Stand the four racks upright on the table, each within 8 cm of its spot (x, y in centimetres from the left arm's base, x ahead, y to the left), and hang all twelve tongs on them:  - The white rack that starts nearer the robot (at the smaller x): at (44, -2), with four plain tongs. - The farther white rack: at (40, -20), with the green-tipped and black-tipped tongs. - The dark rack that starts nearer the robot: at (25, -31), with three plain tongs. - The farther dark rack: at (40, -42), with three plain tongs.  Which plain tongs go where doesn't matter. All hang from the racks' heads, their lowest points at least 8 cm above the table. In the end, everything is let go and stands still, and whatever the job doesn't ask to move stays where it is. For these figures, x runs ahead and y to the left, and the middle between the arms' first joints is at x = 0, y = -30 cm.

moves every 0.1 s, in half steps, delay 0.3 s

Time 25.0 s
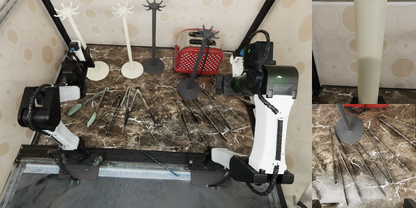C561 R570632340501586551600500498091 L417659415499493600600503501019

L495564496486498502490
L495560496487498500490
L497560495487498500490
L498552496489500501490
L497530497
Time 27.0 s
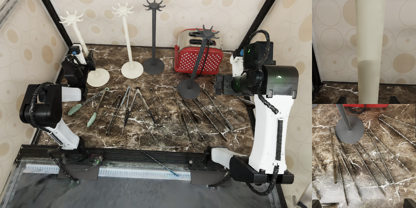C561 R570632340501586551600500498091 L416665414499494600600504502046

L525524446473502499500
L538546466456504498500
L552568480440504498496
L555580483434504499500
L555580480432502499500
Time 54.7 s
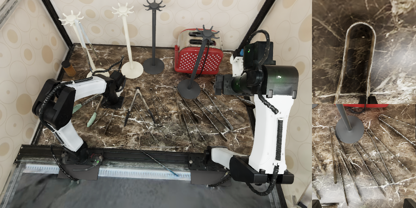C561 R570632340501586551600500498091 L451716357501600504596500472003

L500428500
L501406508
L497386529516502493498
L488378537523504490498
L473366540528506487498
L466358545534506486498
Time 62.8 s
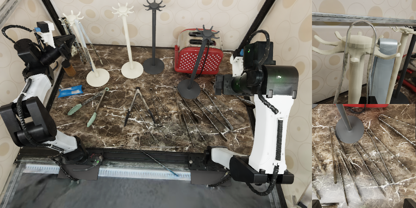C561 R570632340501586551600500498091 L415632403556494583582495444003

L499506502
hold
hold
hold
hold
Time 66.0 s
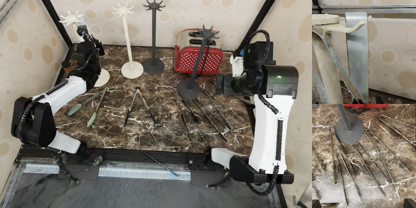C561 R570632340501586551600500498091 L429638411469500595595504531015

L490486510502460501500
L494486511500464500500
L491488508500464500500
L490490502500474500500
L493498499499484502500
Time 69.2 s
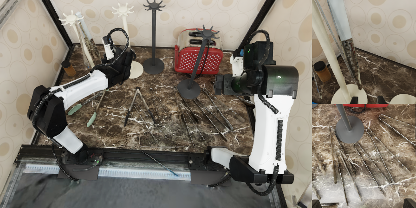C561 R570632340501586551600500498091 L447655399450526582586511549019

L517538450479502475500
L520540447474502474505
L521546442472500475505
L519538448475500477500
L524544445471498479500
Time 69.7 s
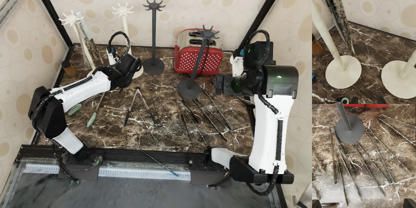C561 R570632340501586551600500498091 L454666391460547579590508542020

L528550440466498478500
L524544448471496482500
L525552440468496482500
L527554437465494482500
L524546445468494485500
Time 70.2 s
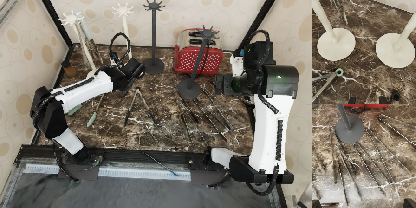C561 R570632340501586551600500498091 L460673381469565570592503538024

L526546442467494484505
L529548436463494483505
L522540444467494486500
L529542439466494485500
L530544434463492486500
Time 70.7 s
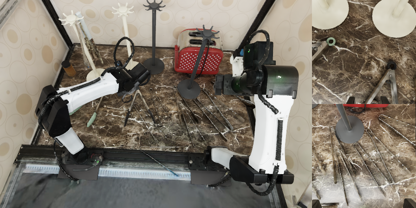C561 R570632340501586551600500498091 L468682371477580556593500538027

L525536443468492489500
L528540440464492487500
L525538440463492488500
L521534445468492489500
L519530448469492491500
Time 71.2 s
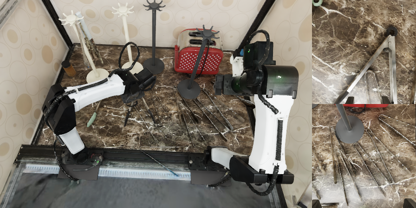C561 R570632340501586551600500498091 L476689361486591538592499538028

L514526454471492492500
L511524460472492493500
L509522463475492496500
L505518468478492498500
L501514470480492499500
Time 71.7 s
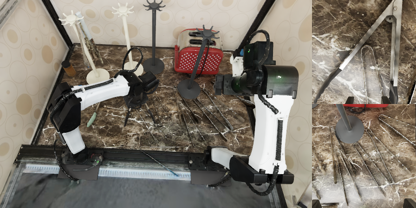C561 R570632340501586551600500498091 L481695353493598521592498540028

L500514474483494499500
L497514475483494499500
L496514476483494499500
L494514479484492500500
L490512484487492503500
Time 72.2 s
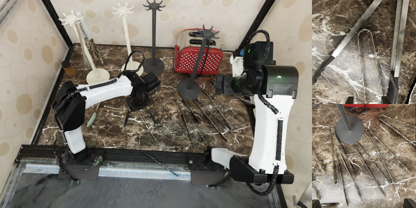C561 R570632340501586551600500498091 L485698350497599510591498541028

L489508488491494505500
L486506492493494505500
L485504493495494506500
L483502492495494506500
L482502493495494506500
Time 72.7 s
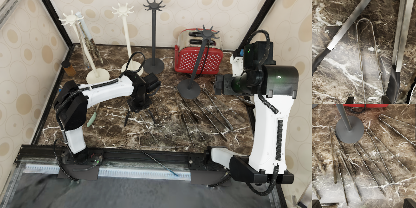C561 R570632340501586551600500498091 L486700348499600505591499542028

L485502493496494505500
L489502494497496503500
L493502497
L494502498
L494502498
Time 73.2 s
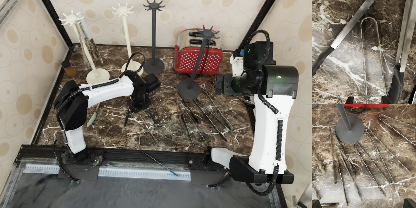C561 R570632340501586551600500498091 L485700347498600503590500543028

L496502499
L496502499
L496502499
hold
hold
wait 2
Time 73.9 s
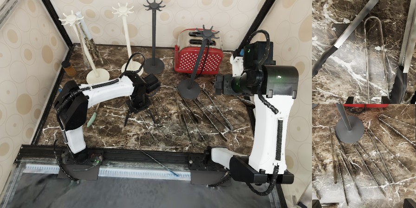C561 R570632340501586551600500498091 L485700346497600503590502544028

hold
L505512504501496498495
L509528508503492497495
L509540508503490497493
L511546509503490497500
L512548510503492497500
L512546510501494498500
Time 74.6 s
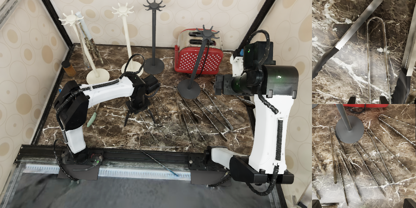C561 R570632340501586551600500498091 L484702346497600503589502545023

L511542509
L509536508
L508532506
L506530505
L505530504
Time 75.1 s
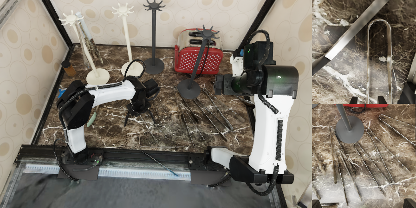C561 R570632340501586551600500498091 L485709346497600503587501548020

L502530501499498502500
L502528501
L503522503
L503518503
L503514503
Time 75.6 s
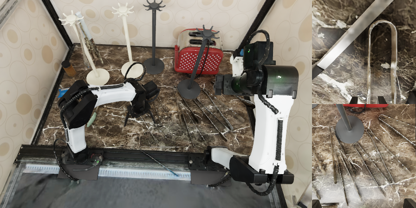C561 R570632340501586551600500498091 L485713346497600503587501549020

L503514503
L502512501
L502512501
L502510501
L502506501
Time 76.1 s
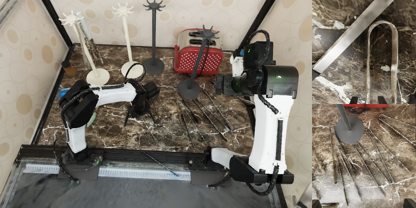C561 R570632340501586551600500498091 L485714347497600503587501549020

hold
hold
hold
hold
L500500500500502500480
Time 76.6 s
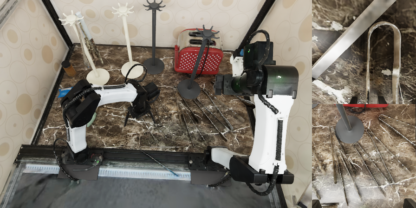C561 R570632340501586551600500498091 L485715347497600503587501549020

L500500500500500500480
L500500500500500500495
hold
hold
hold
L498476499
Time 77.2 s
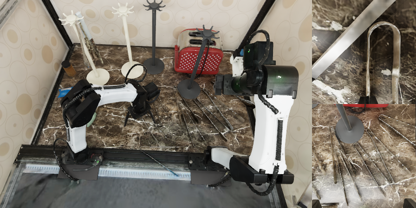C561 R570632340501586551600500498091 L485715347497600503587501549003

L498452499
L496428502502502501498
L497406507505504497498
L477384522518510491498
L452370534527516486498
L428364548538524485498
L415370552543528485498
L405384552544530490498
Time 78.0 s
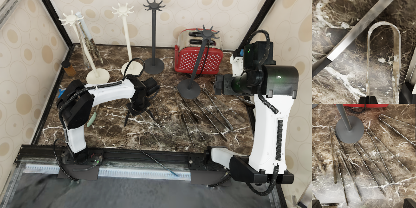C561 R570632340501586551600500498091 L483705348498600504587499549003

L405392554548532492498
L406396556552534493498
L412398558555534493498
L420398558559536494498
L425400558559536494498
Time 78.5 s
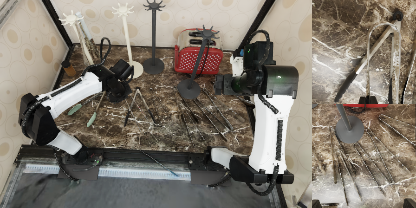C561 R570632340501586551600500498091 L465682358511596527591479537003

L432400556561536495498
L436398554563536495498
L440398552567536497498
L444394550571536498498
L450392550572536499498
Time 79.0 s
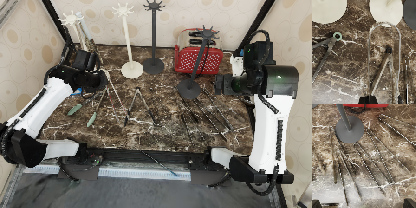C561 R570632340501586551600500498091 L446669367517585549593469521003

L451388548574538501498
L452384546576538505498
L455382543577538506498
L459380539579538510498
L460378537581538511498
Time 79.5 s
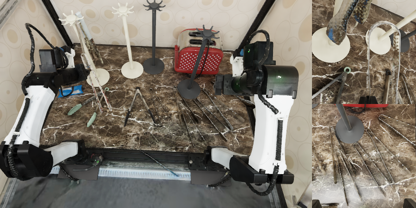C561 R570632340501586551600500498091 L426657375526564572593463500003

L463380537578538514498
L463384537577540516498
L467388538577540519498
L470384537578540521498
L486388537572538525498
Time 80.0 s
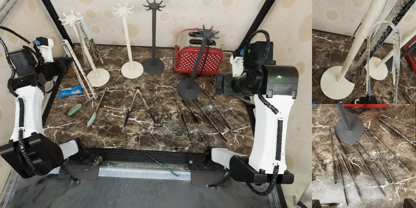C561 R570632340501586551600500498091 L410645382534537586592466478003

L499396533566536527498
L509398528558530526498
L509400520554524525498
L509410508545518521498
L512420504539514519498
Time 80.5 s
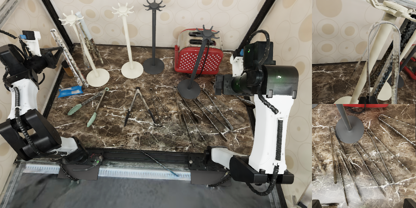C561 R570632340501586551600500498091 L402638392547514587587477457003

L512428504535514518498
L514432508533512516498
L514436511533512516498
L515438510532512515498
L515438507532512515498
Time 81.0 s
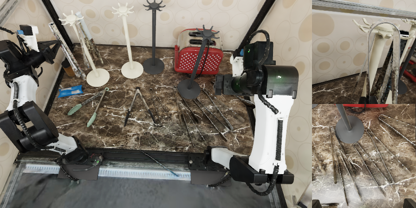C561 R570632340501586551600500498091 L401633395552505585585488448003

L516438503527510514498
L518440497524508514498
L519442495523508513498
L521446494521508512498
L519448495521506512498
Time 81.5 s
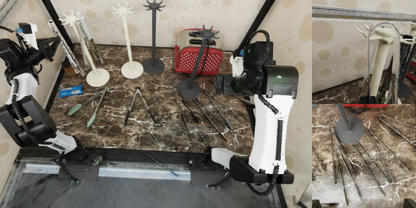C561 R570632340501586551600500498091 L400632398555501584583493445003

L518450494520506511498
L515456494517506511498
L511468493512504507498
L507482495507502503498
L504492495
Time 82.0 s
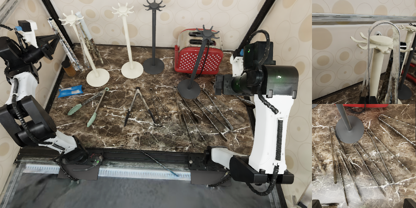C561 R570632340501586551600500498091 L401628399557498582582498443003

L503496497
hold
hold
hold
hold
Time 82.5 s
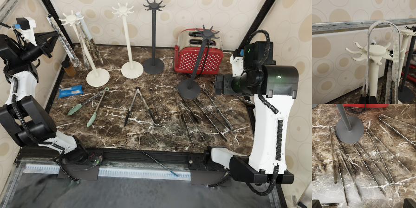C561 R570632340501586551600500498091 L402625398558495581581503442003

L500506500
L499506502
L499508502
L505508509
L512506517
L514506521
L507506523
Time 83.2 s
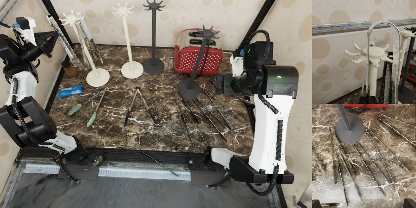C561 R570632340501586551600500498091 L403624398558495581581503442003

L500506526497494500498
L497506526497492500498
L499506530499494502498
L499506533499494502498
L501506537
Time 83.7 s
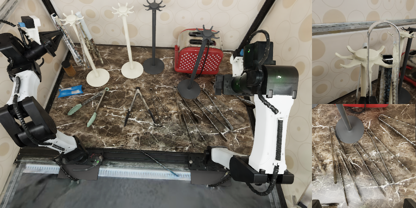C561 R570632340501586551600500498091 L407624399560495580580502440003

L503508541
L504518539
L502526535
L495536529502494504498
L488540521505494507498
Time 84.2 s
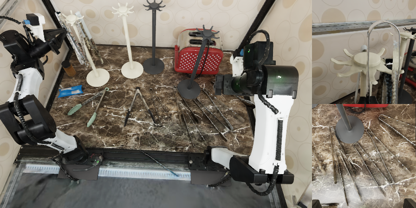C561 R570632340501586551600500498091 L410625403559496580581502441003

L487540516505496507498
L487540516505496507498
L487536516505496507498
L487534513505496507498
L487536513503496505498
